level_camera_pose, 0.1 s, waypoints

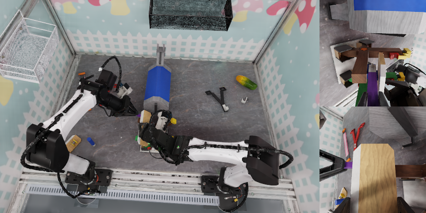R -48 786 340, -47 55 69, 73 69 -5, 56. L -99 764 398, 71 70 -6, 70 -71 -5, 12. Camera 944, 1 87 49, 100 -1 0
R488696335453555569573569495056 L475691349571570494570429495012

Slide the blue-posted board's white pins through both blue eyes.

R487697334451554568572569497015 L476692349570572493571430495000
